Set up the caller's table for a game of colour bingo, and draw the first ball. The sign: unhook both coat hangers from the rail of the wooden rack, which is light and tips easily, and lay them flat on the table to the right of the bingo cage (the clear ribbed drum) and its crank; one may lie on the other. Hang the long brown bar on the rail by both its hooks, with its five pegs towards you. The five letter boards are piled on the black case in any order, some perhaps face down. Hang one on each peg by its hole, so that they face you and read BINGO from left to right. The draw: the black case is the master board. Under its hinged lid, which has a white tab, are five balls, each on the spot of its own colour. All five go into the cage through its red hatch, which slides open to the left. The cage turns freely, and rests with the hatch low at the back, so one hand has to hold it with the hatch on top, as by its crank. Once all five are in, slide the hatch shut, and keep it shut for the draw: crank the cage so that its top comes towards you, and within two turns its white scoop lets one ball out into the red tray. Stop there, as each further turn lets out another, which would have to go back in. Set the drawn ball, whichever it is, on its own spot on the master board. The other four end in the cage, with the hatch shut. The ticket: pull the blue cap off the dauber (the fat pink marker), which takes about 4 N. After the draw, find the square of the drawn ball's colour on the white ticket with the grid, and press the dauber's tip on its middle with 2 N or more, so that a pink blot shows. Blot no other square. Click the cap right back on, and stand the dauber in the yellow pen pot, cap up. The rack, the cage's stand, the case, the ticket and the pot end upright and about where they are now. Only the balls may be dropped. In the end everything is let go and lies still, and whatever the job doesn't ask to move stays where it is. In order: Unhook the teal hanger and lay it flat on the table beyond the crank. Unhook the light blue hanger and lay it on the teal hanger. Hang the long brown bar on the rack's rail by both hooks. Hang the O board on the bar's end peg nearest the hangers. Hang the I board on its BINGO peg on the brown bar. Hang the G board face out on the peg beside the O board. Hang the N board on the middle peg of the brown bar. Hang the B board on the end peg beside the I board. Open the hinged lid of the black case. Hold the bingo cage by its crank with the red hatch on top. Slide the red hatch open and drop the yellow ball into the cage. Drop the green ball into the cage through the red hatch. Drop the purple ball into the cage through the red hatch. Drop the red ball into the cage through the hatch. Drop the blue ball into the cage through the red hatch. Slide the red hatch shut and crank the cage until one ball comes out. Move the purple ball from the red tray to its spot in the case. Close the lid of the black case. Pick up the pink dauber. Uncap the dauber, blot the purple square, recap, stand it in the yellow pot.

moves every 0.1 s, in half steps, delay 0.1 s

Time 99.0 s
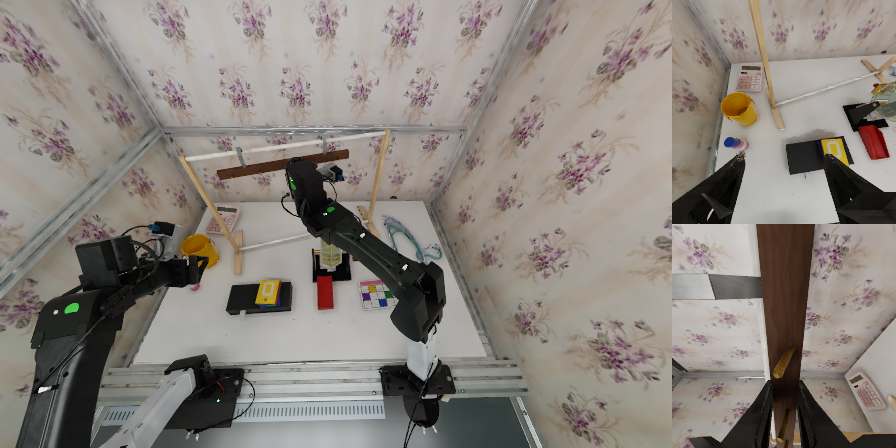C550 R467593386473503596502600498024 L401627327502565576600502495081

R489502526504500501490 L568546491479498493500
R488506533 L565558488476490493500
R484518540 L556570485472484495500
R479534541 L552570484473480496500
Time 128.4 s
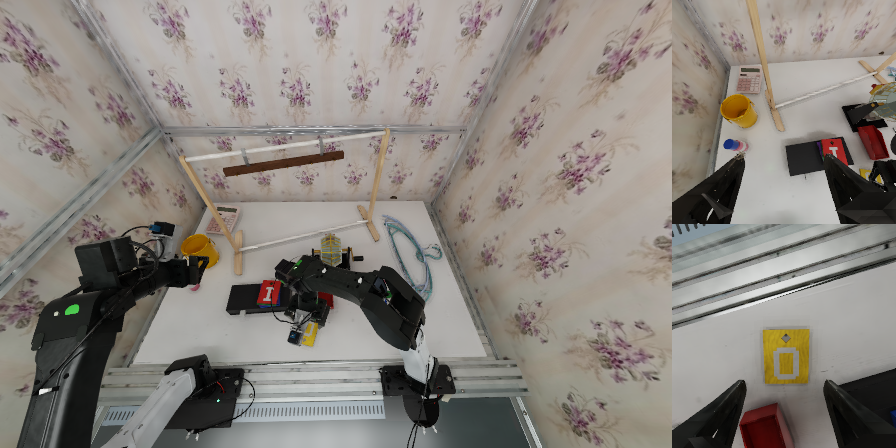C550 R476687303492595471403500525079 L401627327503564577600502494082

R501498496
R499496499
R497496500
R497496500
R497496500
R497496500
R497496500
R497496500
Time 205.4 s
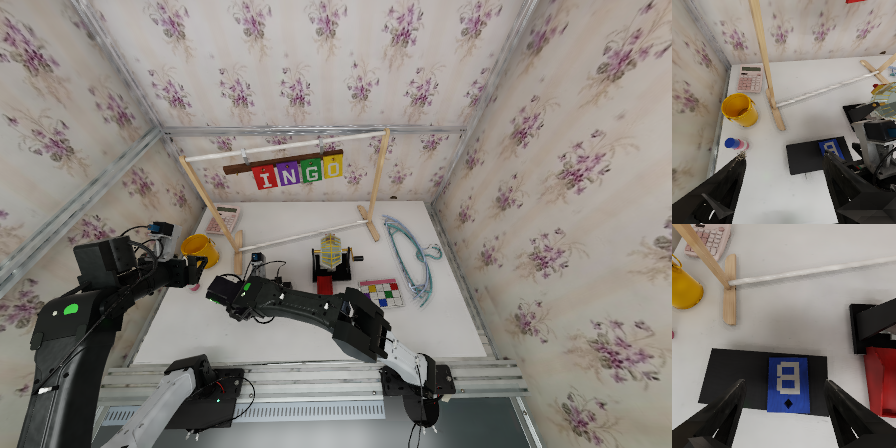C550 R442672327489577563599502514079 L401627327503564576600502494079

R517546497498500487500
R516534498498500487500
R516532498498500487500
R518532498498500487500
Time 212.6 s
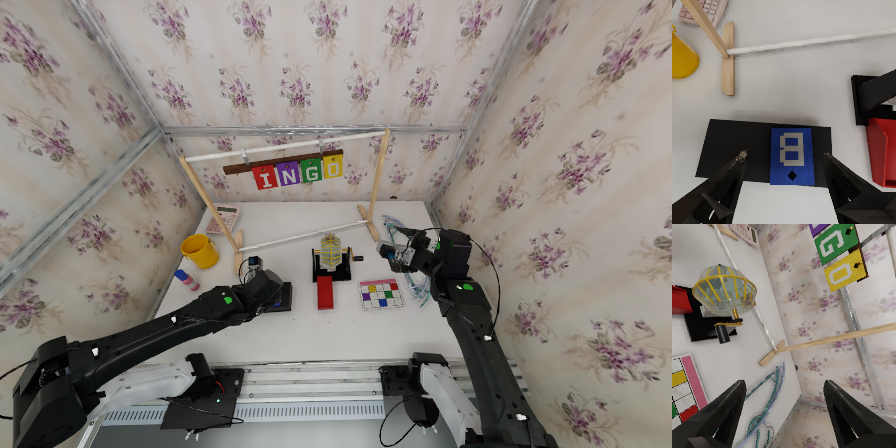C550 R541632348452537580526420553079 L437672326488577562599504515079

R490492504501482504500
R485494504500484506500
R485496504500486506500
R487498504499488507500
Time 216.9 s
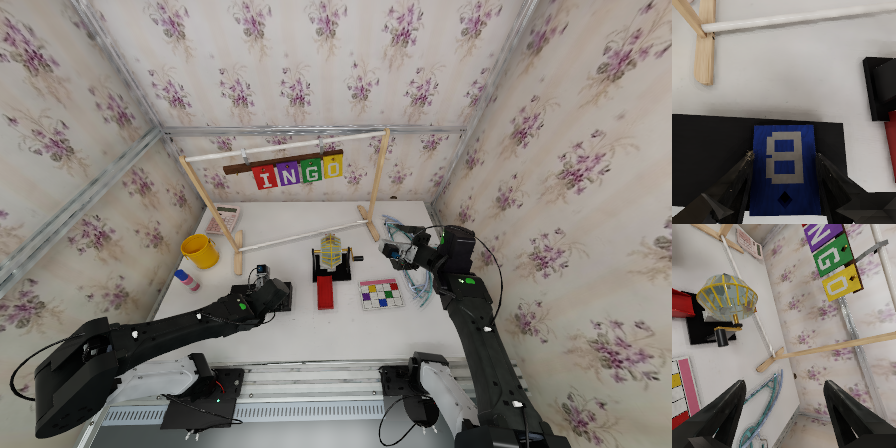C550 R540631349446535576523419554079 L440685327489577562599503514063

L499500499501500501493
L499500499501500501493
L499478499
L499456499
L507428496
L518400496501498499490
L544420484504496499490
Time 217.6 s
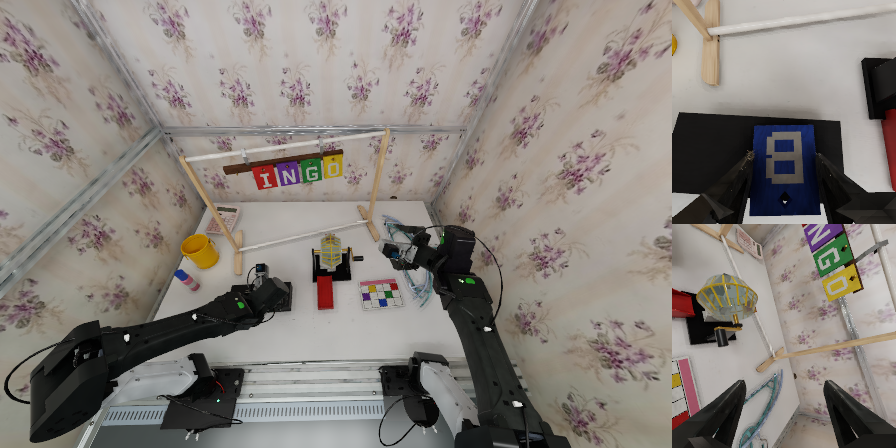C550 R540631349446535576523419554079 L440680326489578562599503514063

L553454468501492501490
L548488460500490506490
L546502461499486507490
L550498468503484503490
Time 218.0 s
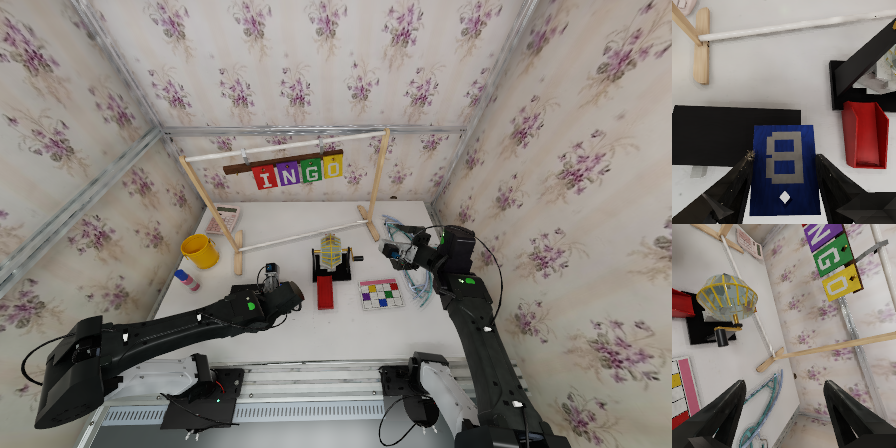C550 R540631349446535576523419554079 L450674322491578561599502512063

L562496468506484500490
L545492480507484498490
L544494478508484500490
L548496477507484501490
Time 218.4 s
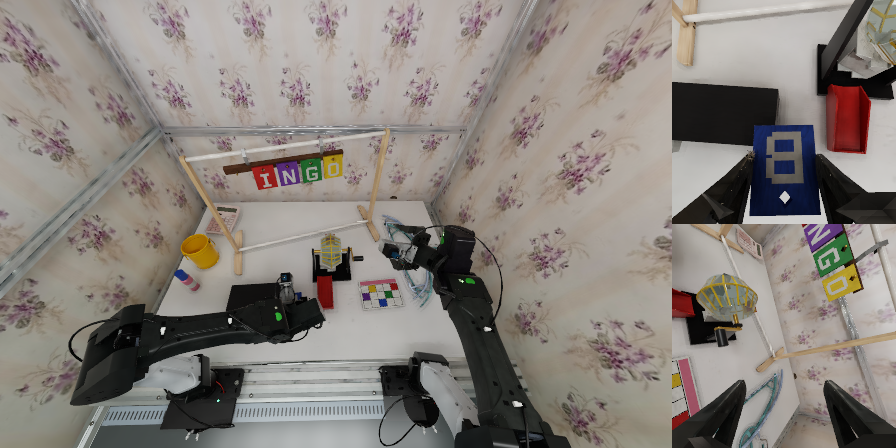C550 R540631349446535576523419554079 L461677315488579560599503515063

L563498469507486501490
L548496477507490501490
L542496477506488503490
L544496475506488503490
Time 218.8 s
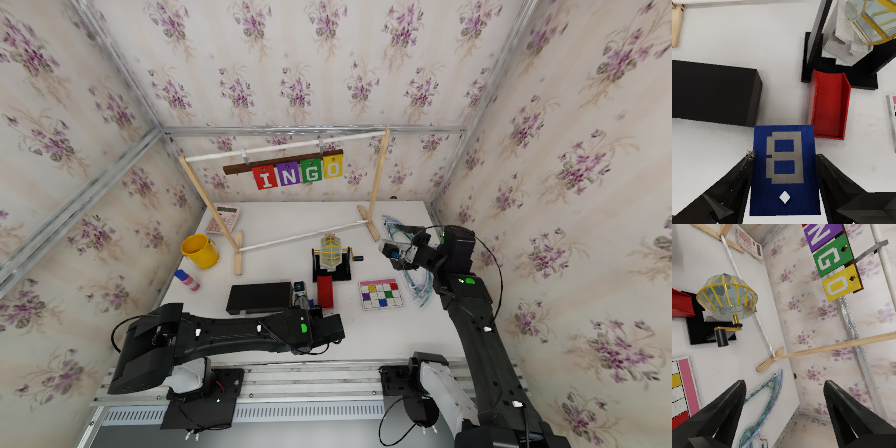C550 R540631349446535576523419554079 L472679310486579560598502520063

L560500469507488504490
L542498474506492506490
L536508477506490506490
L531514480504490507490
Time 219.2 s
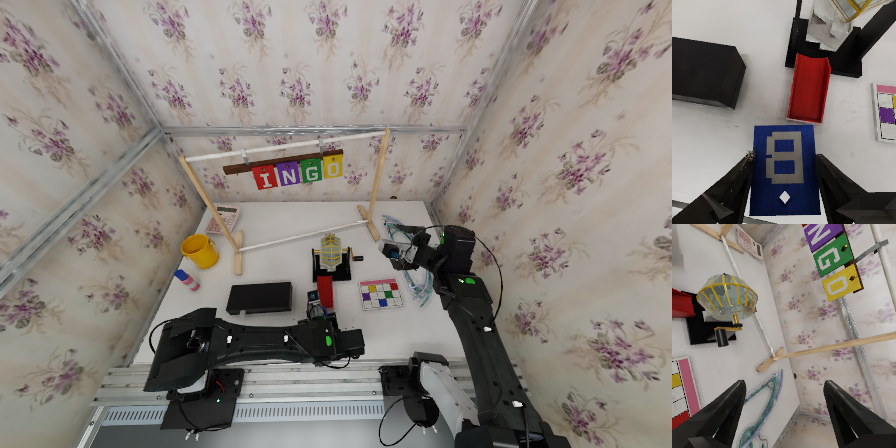C550 R540631349446535576523419554079 L482682304485579560597500524063

L532518481504492507490
L517526486504496507490
L499526496504496507490
L493526504504498507490
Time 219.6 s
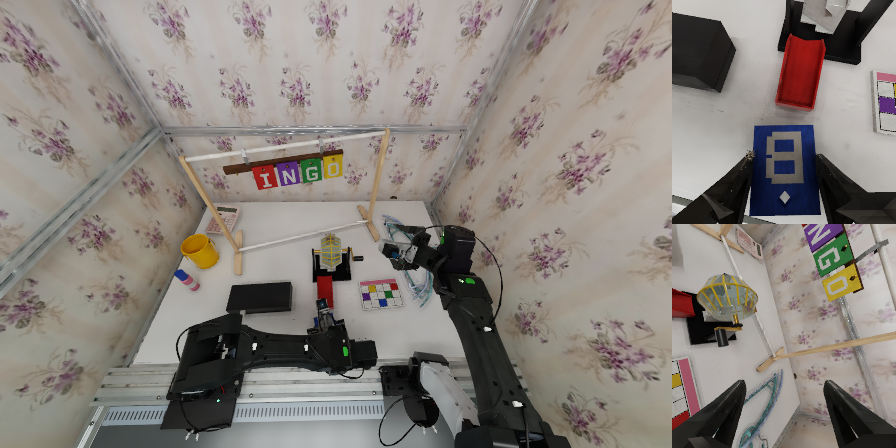C550 R540631349446535576523419554079 L488687300483578560596501527063

L494526506503498506490
L493526504504500507490
L493520504503500506490
L492518506503500506490
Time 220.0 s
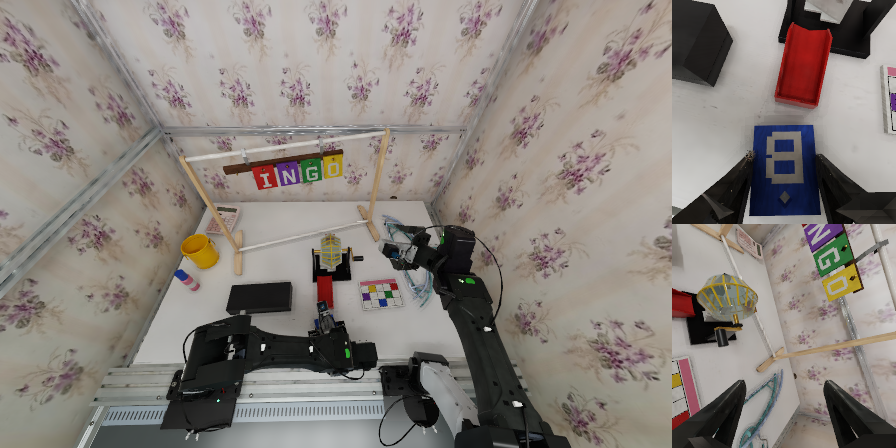C550 R540631349446535576523419554079 L489691300482578559596501529063

L490518504504500507490
L490518504503502508490
L490520504503502508490
L490512504503502508490
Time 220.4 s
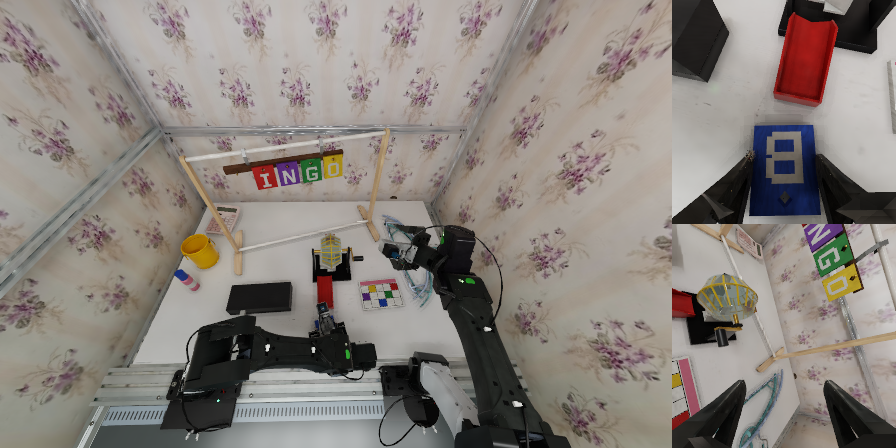C550 R540631349446535576523419554079 L489694300482578559596500529063

L490506504503502508490
L490502504503502508490
L490502504503502508490
L489502503503502508490
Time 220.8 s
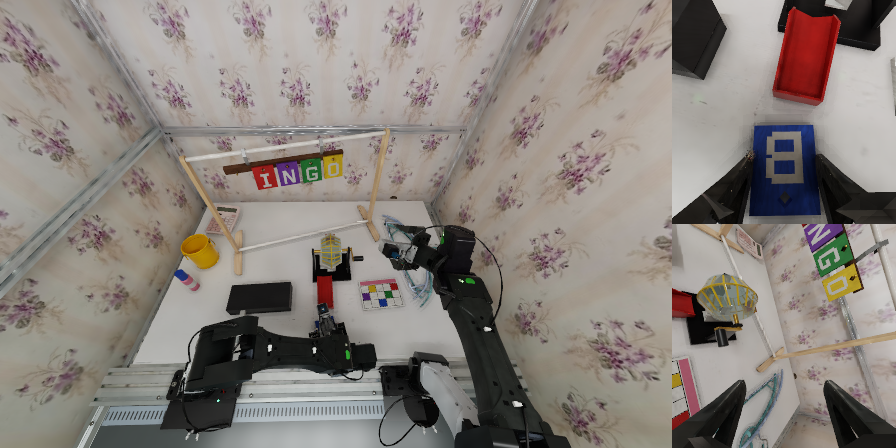C550 R540631349446535576523419554079 L489695300482578559596500529063

L490500504503502508490
L490498504502502507490
L492496503503502506490
L493498502
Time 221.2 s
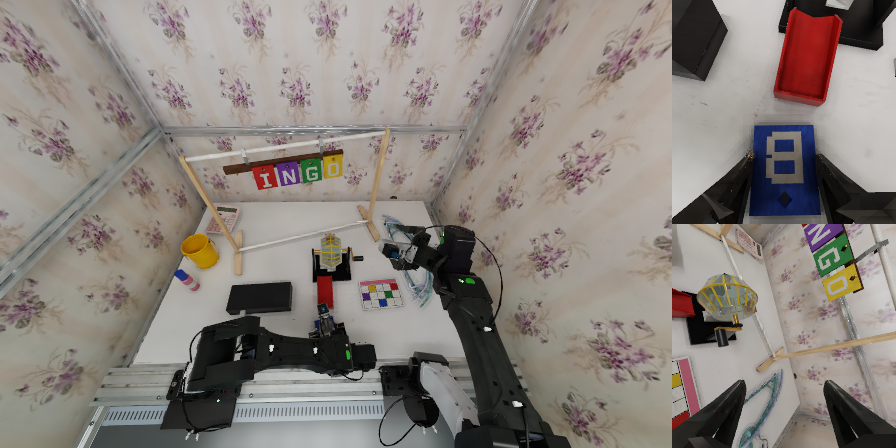C550 R540631349446535576523419554079 L489695300481578560596501529063

L494498500
hold
hold
hold
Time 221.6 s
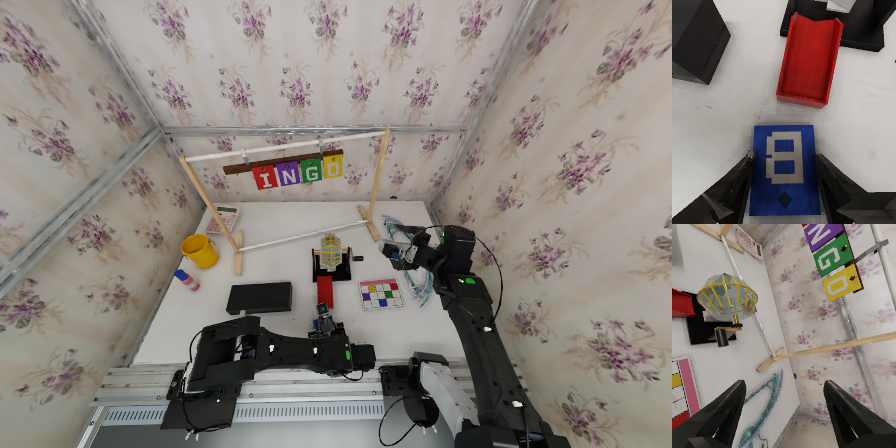C550 R540631349446535576523419554079 L488695301480577561596503528063

hold
hold
L501500499499500499520
L501500501499500499520
L501498501499498499514
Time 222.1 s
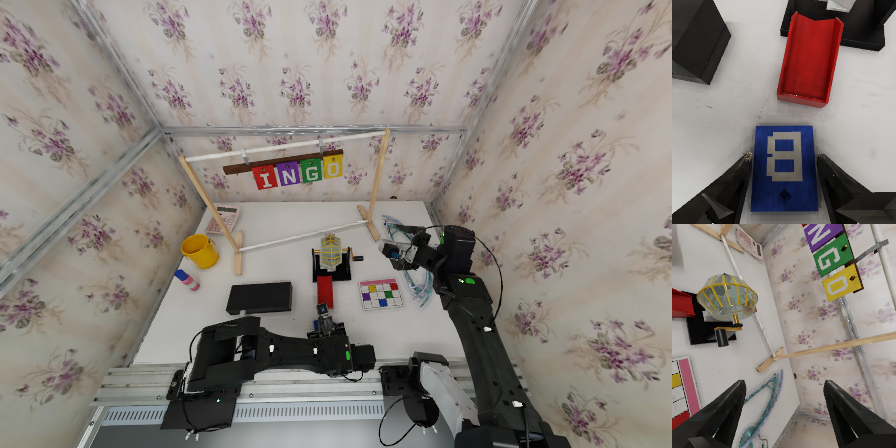C550 R540631349446535576523419554079 L487695301480577561596503528074

hold
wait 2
L503472500
L503444500
L506428500499510499500
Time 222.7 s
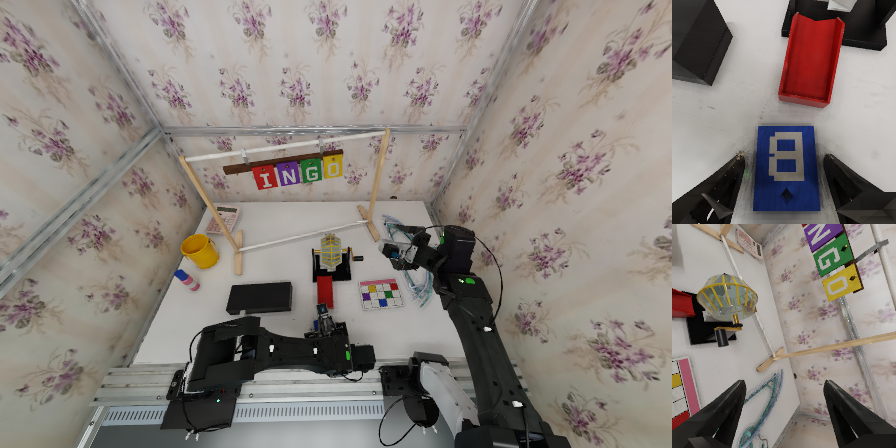C550 R540631349446535576523419554079 L487695301479577561596504528081

L507420501499522499500
L506432500499534501500
L504450501499544504500
L503472503500550508500
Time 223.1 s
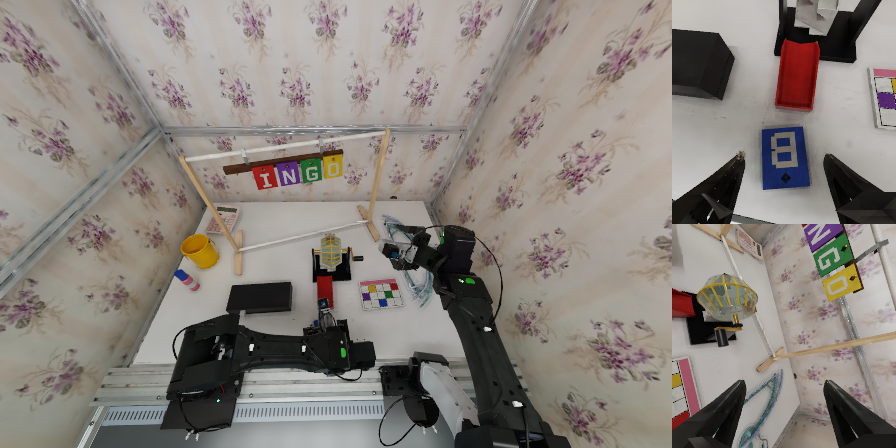C550 R540631349446535576523419554079 L487685301484577562598505518081

L510478504499554507500
L520476505500556503500
L526472505500556500500
L530474504499558499500
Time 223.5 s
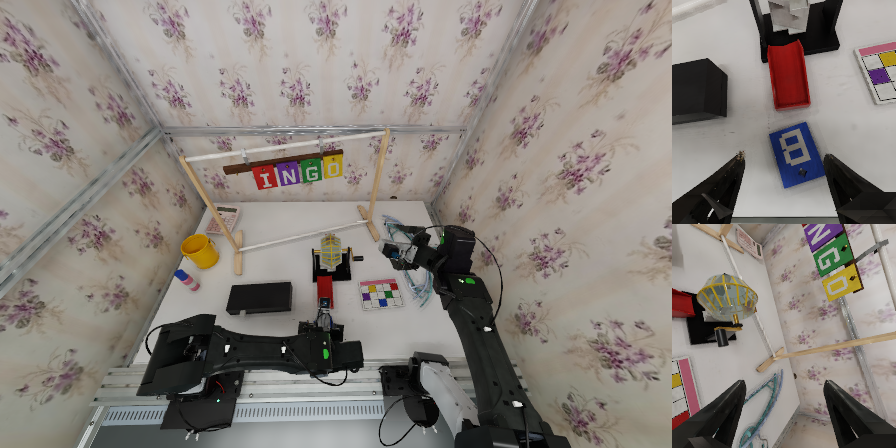C550 R540631349446535576523419554079 L485683301492577563599513496081

L530476504497558500500
L530480504496558499500
L530480504496558499500
L531478502494558497500
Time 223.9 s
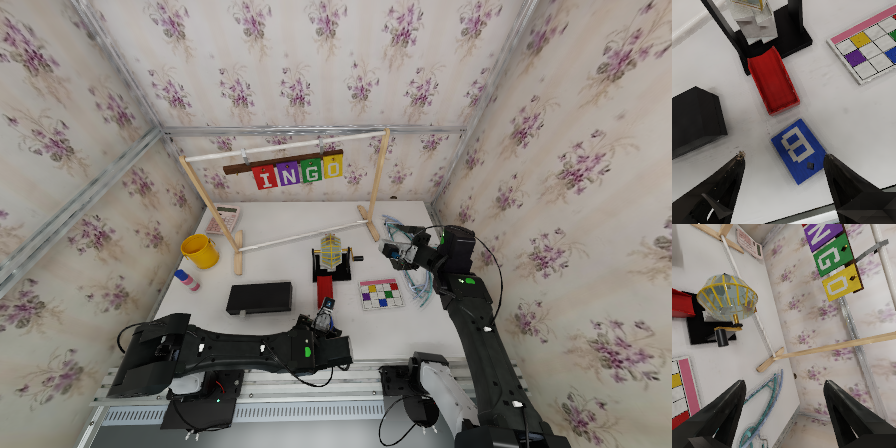C550 R540631349446535576523419554079 L485681302506578563592520467081

L533478501494560497500
L534476500496560496500
L534478497496562496500
L534476497496562496500
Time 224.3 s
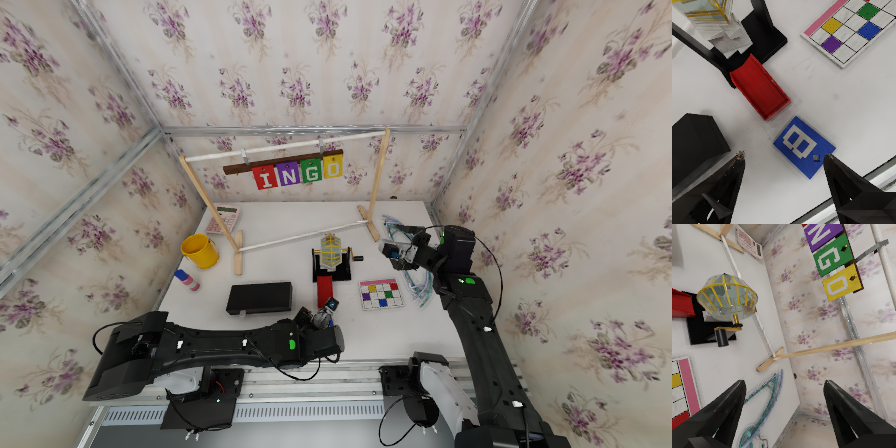C550 R540631349446535576523419554079 L485680303517580557579523443081

L534476497494562494500
L534474497494564494500
L534474494496564493500
L535474492496564493500
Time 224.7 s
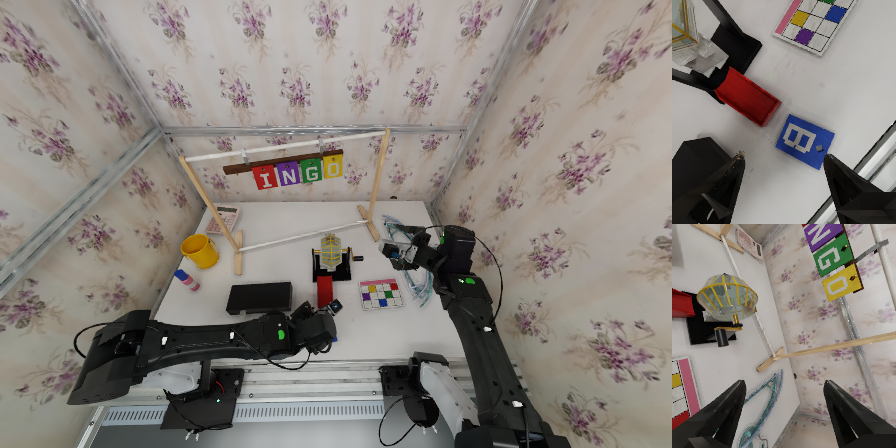C550 R540631349446535576523419554079 L486679304527584548560525424081

L534474491496566493500
L532472492496566493500
L532470492497566492500
L534468491497566492500
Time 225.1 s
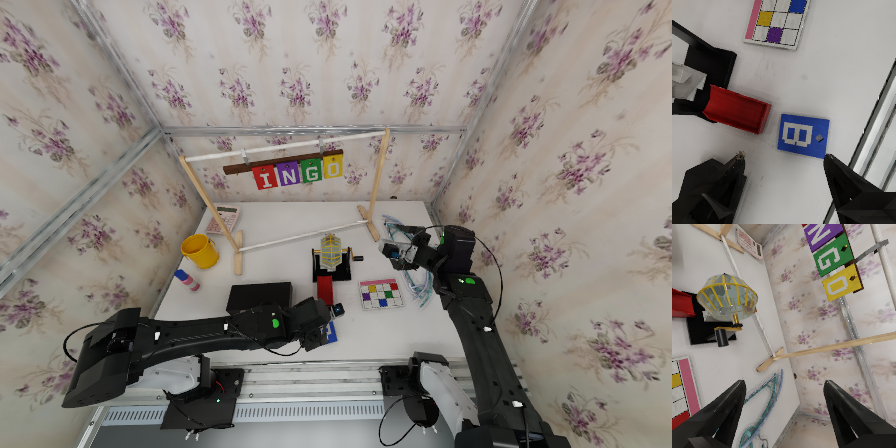C550 R540631349446535576523419554079 L486679304533587538538524411081

L534464491497566492500
L535460492496566490500
L537458494496566490500
L534466491496566493500
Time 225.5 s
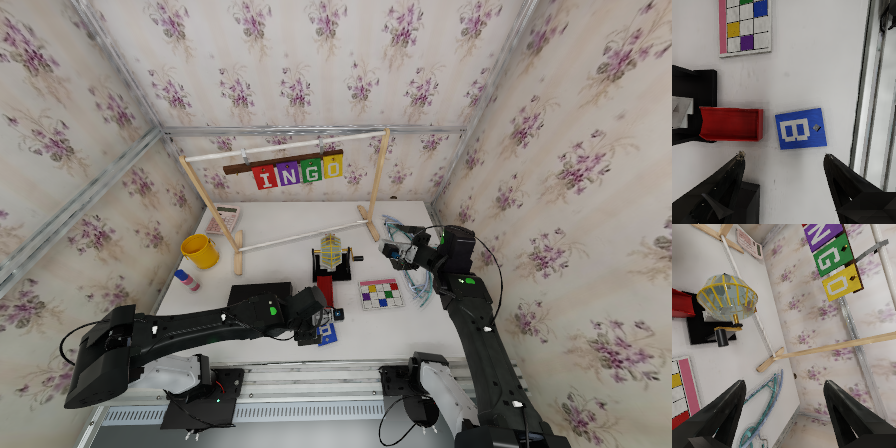C550 R540631349446535576523419554079 L487678305538589524508523403081

L530474490494566494500
L527478490493564496500
L524478490494564494500
L525476491494564494500
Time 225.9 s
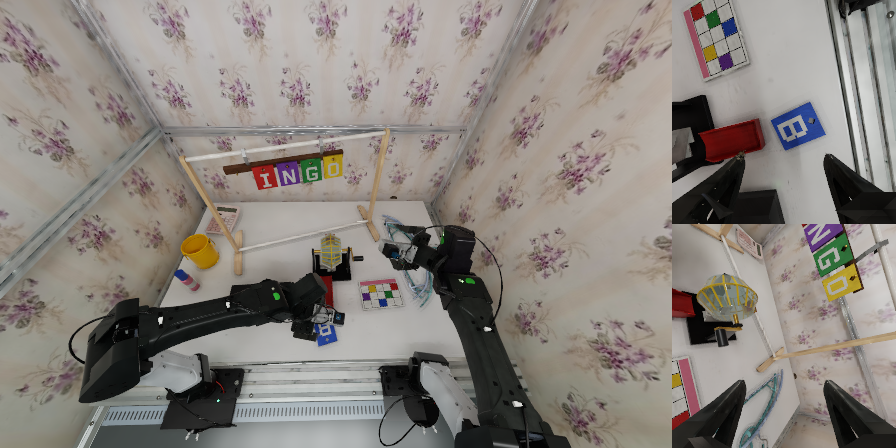C550 R540631349446535576523419554079 L489676305539591510479520404081

L524478490494564494500
L524478490493562496500
L520480488491562494500
L517482488490562496500
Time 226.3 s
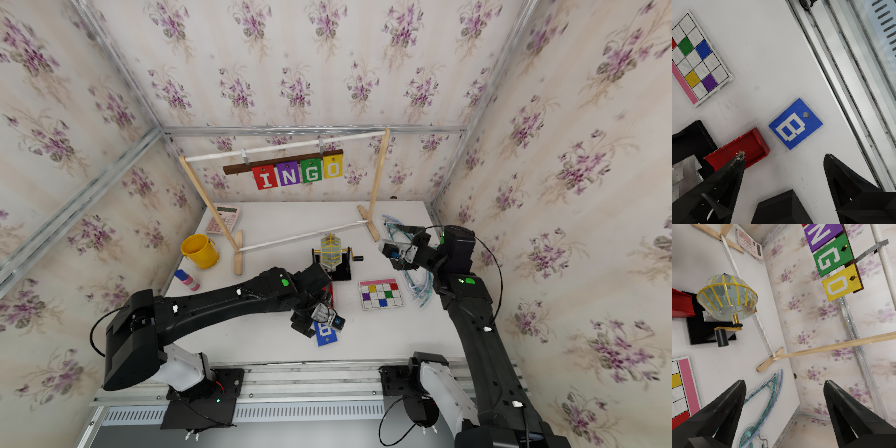C550 R540631349446535576523419554079 L490675304536593498453516413081

L514482488490560496500
L514484488490560496500
L513486487490560496500
L513488487489558497500
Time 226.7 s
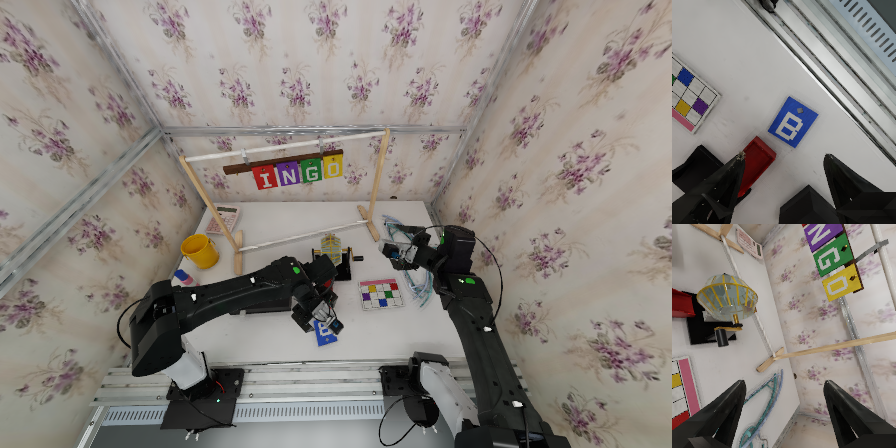C550 R540631349446535576523419554079 L491675304530595488433513427081

L510490487489556497500
L510494487489554497500
L507496487487552499500
L507504487487548499500
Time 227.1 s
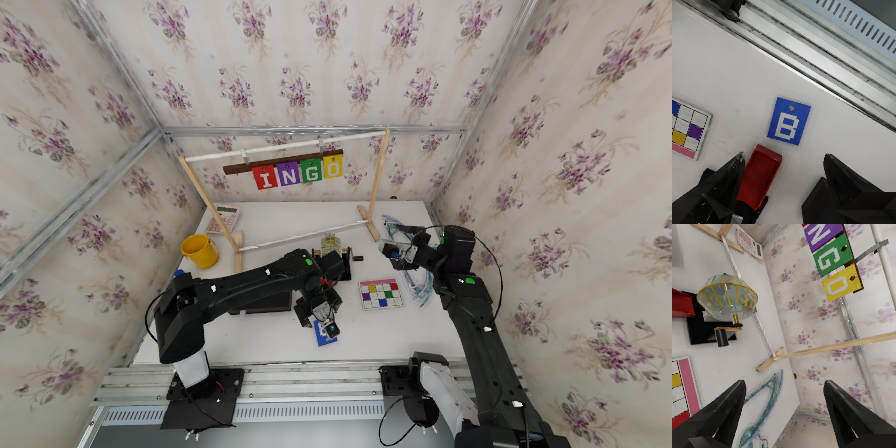C550 R540631349446535576523419554079 L492675304521596480415508448081

L507512487489546500500
L507522484489532500500
L508526486490520499500
L508524489493510496500
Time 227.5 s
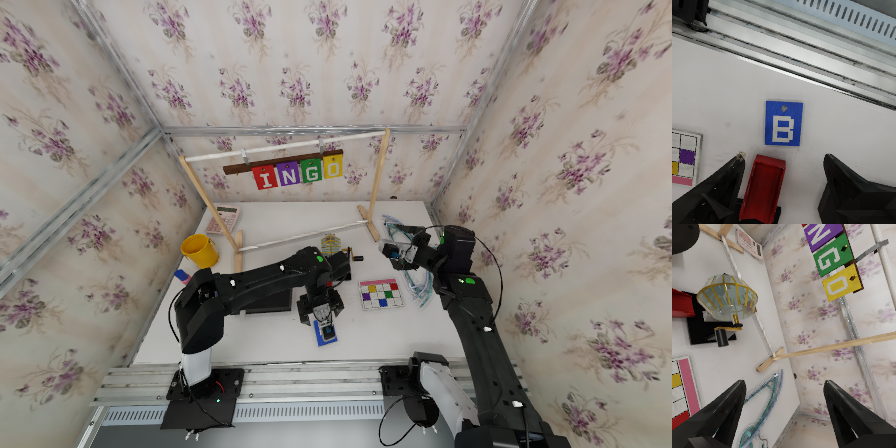C550 R540631349446535576523419554079 L491678303512595473405502468081

L510522490493506496500
L513522490494504494500
L514524491494504494500
L514526491494502494500
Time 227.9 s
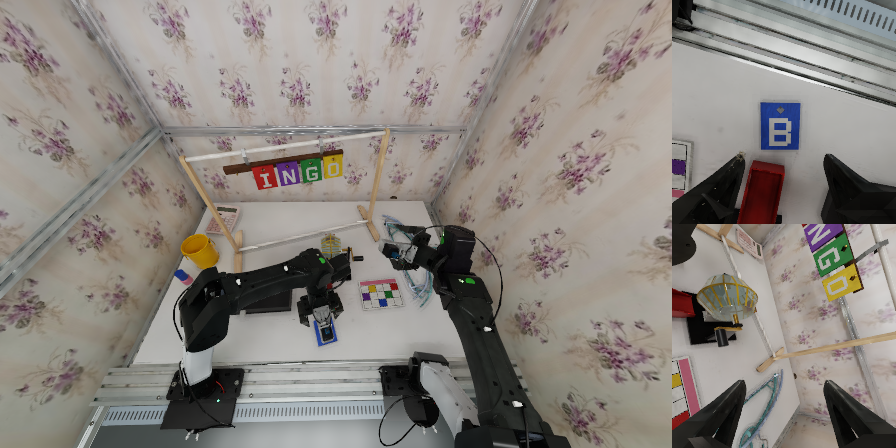C550 R540631349446535576523419554079 L491681302509595471404500471081

L515526490494502494500
L515524490494502494500
L517518491494502494500
L517512491494502494500
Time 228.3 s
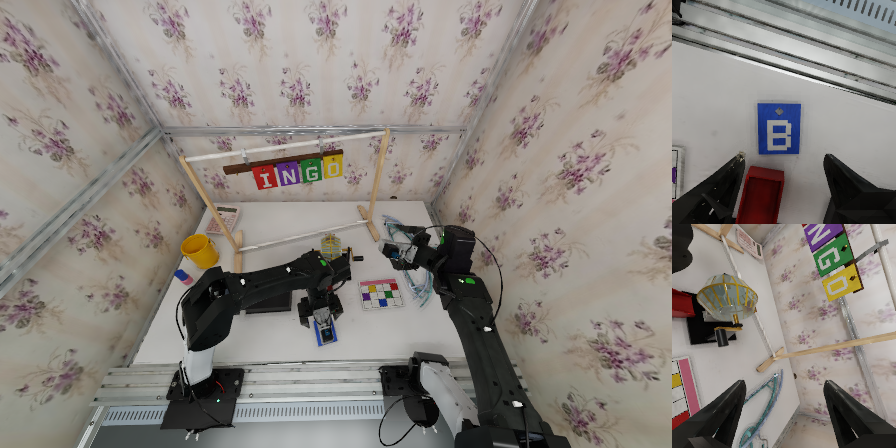C550 R540631349446535576523419554079 L491684302508595470404500472081

L515508493494502494500
L515506493496502493500
L515504493496500493500
L517502491496500493500
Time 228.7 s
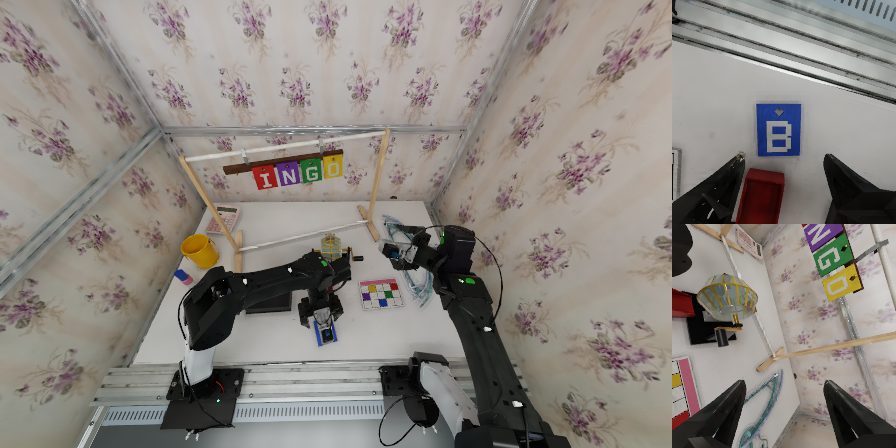C550 R540631349446535576523419554079 L491685302508595470404499472081

L514502491494500494500
L511502491494500494500
L507500493496500496500
L506498494
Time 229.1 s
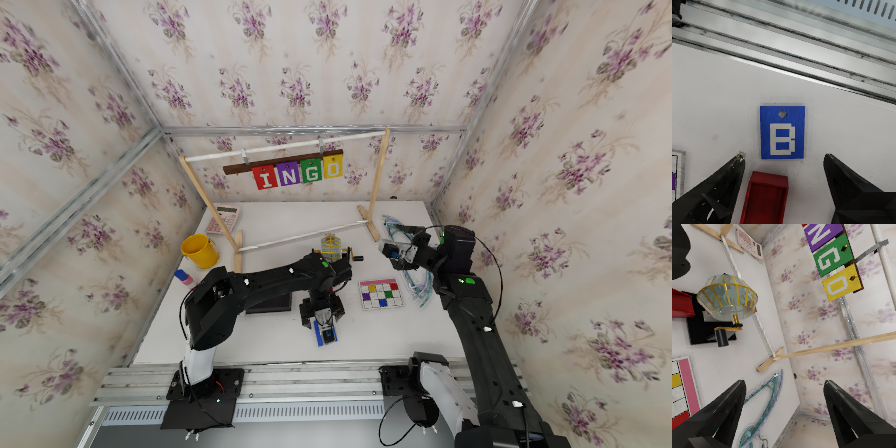C550 R540631349446535576523419554079 L492686302509595469404501473081

L501498496
hold
hold
hold
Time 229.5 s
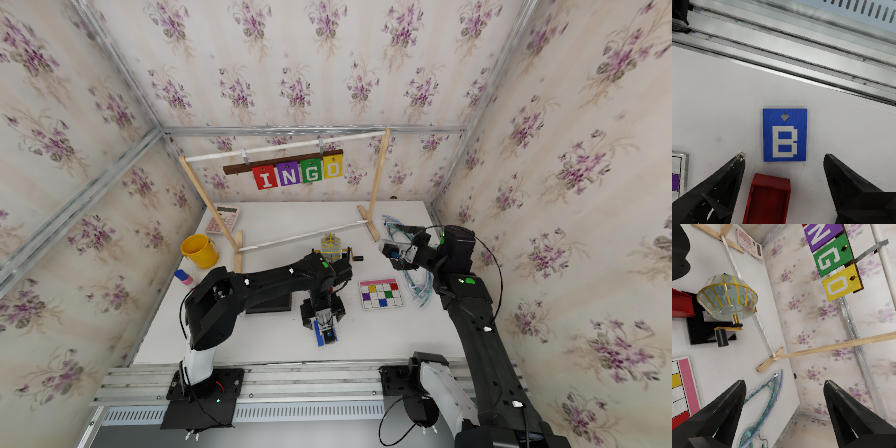C550 R540631349446535576523419554079 L493686301511594468404502473081

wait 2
L500518497
L500532494504502499500
L500534494
L504532499506500497500
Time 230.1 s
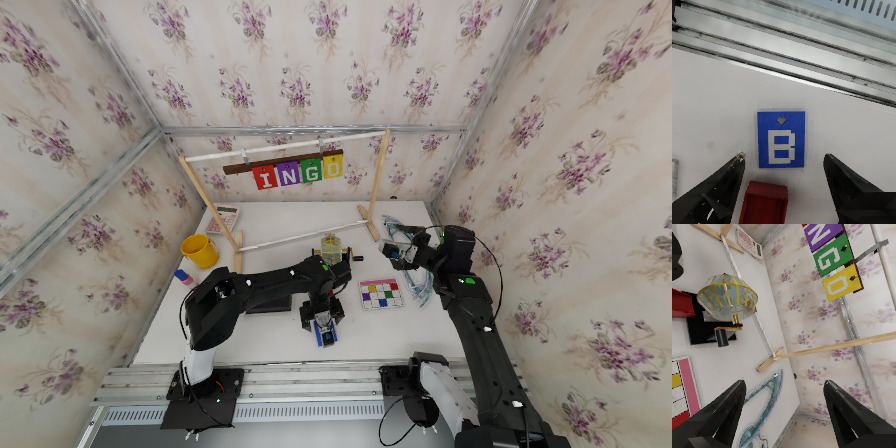C550 R540631349446535576523419554079 L492688300510594468404501473081

L510526507507500496500
L509526508507500496500
L506522508506500497500
L504522507
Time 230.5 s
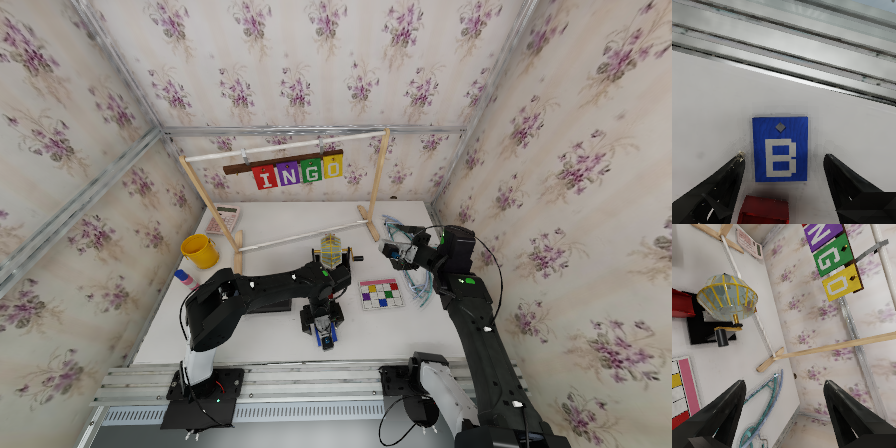C550 R540631349446535576523419554079 L492692299511594468403502474081

L503522508
L502524507
L500528506
L500522506
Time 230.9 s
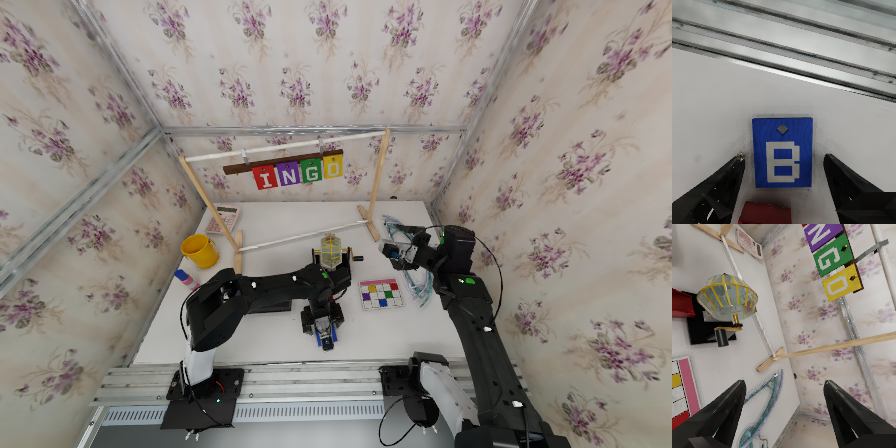C550 R540631349446535576523419554079 L492695299512594469403504474081

L500516506
L500510506
L499508504
L499508504
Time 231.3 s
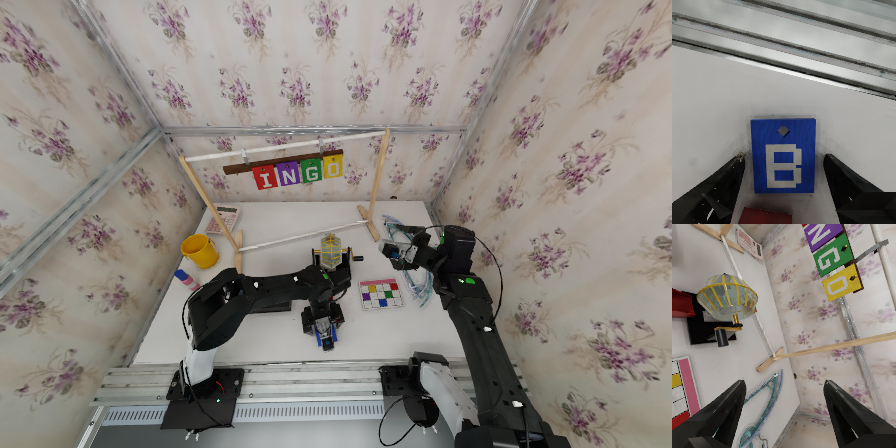C550 R540631349446535576523419554079 L493696299512594470403504474081

L499508504
L497508503
L499506504
L499502504
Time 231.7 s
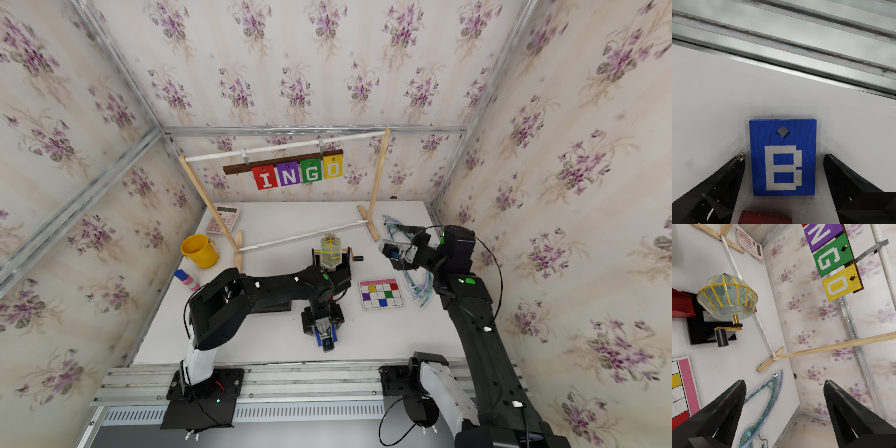C550 R540631349446535576523419554079 L493697299512595469403504474081

hold
hold
hold
hold
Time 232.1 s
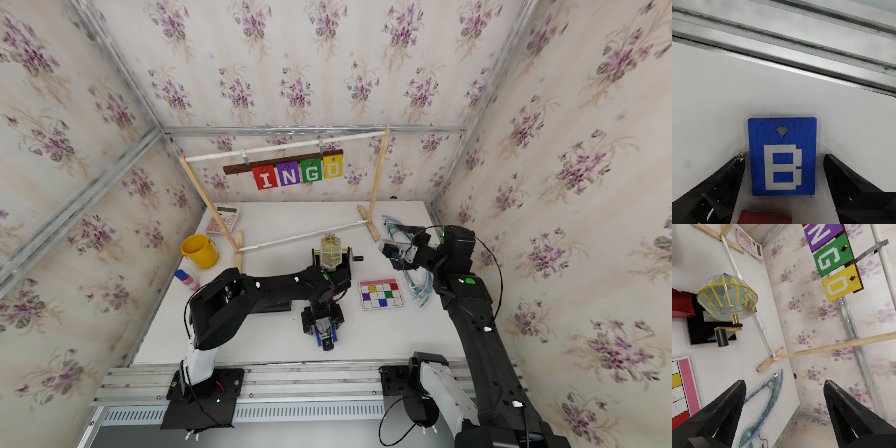C550 R540631349446535576523419554079 L492697300511595470403503474081

hold
L500500500500498500474
L500500500500498500474
L500500500500500500486
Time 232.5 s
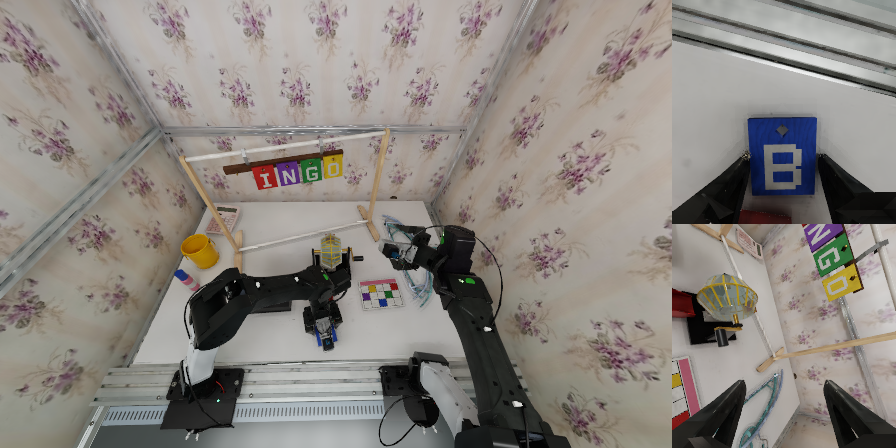C550 R540631349446535576523419554079 L492697300511595470403503474067

L500500500500500500493
L500500500500500500493
L500500500500500500493
R498528487497488497487 L500482500
R498556473493476496487 L500466500
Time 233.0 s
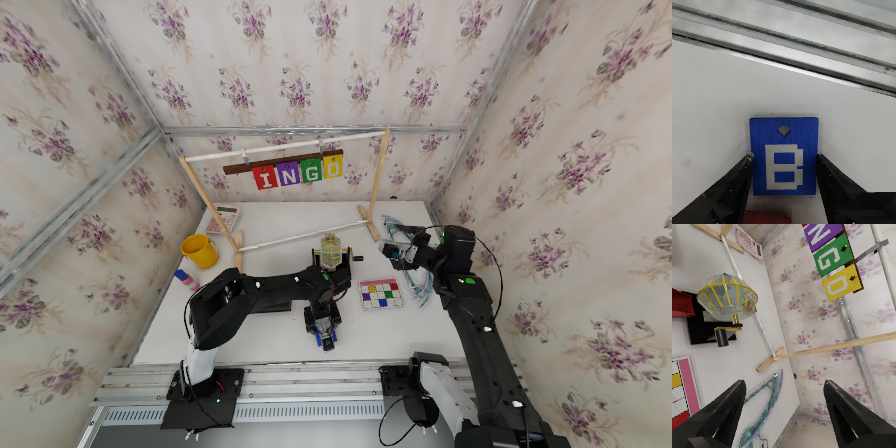C550 R540631349445535576523419554077 L492697300511595470404503474063

R497572469490470496492 L500458500
R491592461486464495483 L500432503501498496490
R484596456486458495484 L497412506503494494490
R482580458489462495491 L497410506503494491490
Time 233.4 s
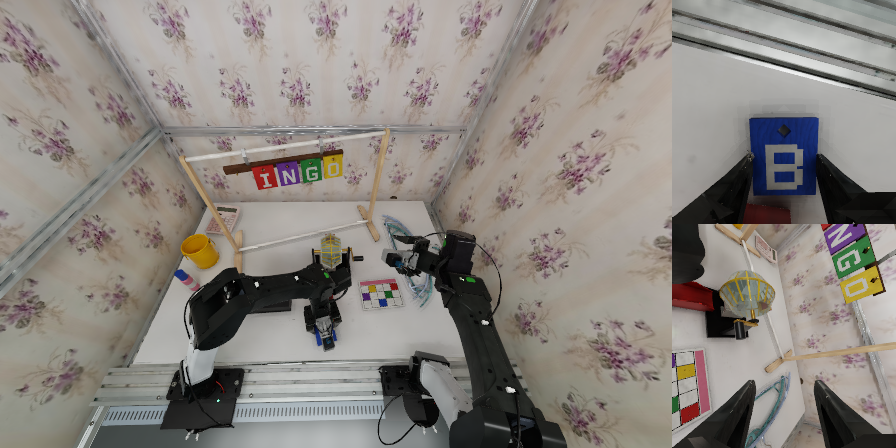C550 R541640346439540568514421559056 L492695300510595470404502474063

R470580468489464495493 L490406516505484483490
R457580475490466496493 L480414520505476477490
R443578495489472497500 L472424526507468473490
R431570511490478496500 L475432531505464469490
